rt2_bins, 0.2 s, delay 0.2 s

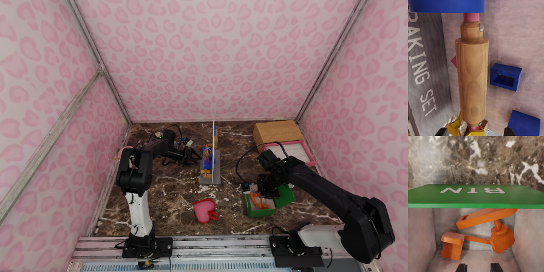R 184 -185 103, -1 16 -99, 100 6 0, 21. L 365 100 100, -5 -88 -47, -2 -47 88, 45. Camera -114 59 873, 64 1 -77, -1 -100 -2

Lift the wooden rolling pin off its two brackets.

0 127 127 147 127 129 128 195 130 119 121 130 128 130 127
